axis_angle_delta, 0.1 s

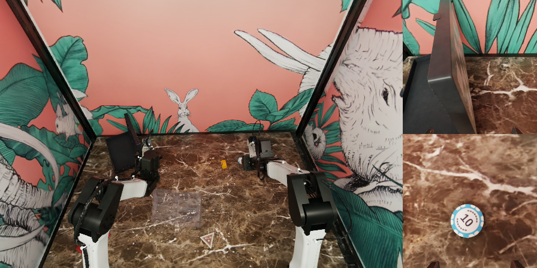R 508 -242 63, 64 15 -75, 13 -99 -8, 55. L 529 242 115, 88 37 -30, 31 -92 -24, 55. Camera -91 -18 893, 69 0 -73, -2 -100 -2

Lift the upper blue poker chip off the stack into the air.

right position: 0.0 0.0 0.0; gripper: 5.4
left position: -0.6 -0.2 1.7; rotation: -0.49 -0.83 0.27 3.6; gripper: 5.6
